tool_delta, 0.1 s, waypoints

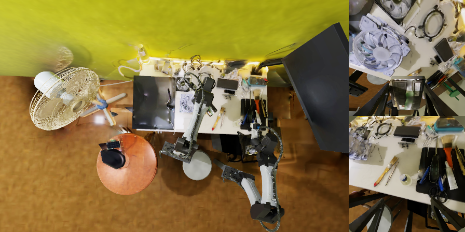R 451 1084 -1, -23 76 61, 97 16 17, 93. L 174 1023 184, 16 98 10, 78 -19 60, 65. Camera 1834, 1 100 9, 100 -1 0

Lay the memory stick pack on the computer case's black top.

R585435529507526438501 L437580540491504496460
